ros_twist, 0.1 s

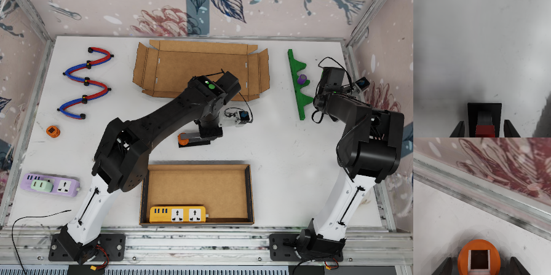R 458 -487 15, 32 -67 -67, -90 -44 1, 55. L 338 -37 47, 2 -9 -100, -99 -14 -1, 37. Camera -12 -4 847, 38 -2 -92, 0 -100 2

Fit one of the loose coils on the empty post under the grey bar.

right_twist: {linear: {x: 0.000, y: 0.000, z: 0.000}, angular: {x: 0.00, y: 0.00, z: 0.00}}
right_gripper: {position: 0.056}
left_twist: {linear: {x: -0.002, y: -0.002, z: -0.004}, angular: {x: 0.00, y: 0.00, z: 0.00}}
left_gripper: {position: 0.036}
